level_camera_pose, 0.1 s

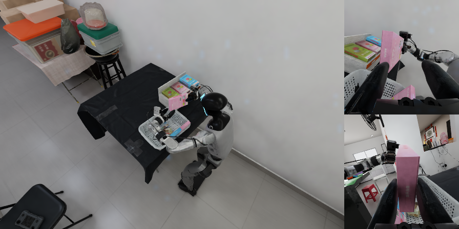R 98 910 870, -80 -19 -57, -60 29 75, 24. L -15 867 729, 63 -1 78, 71 -41 -58, 57. Camera 1172, 0 78 62, 100 0 0
R524727468420481443440529575024 L496717432563499578571459442057

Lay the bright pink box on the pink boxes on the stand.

R522729475409502459459501591020 L496717431563500578571459443057
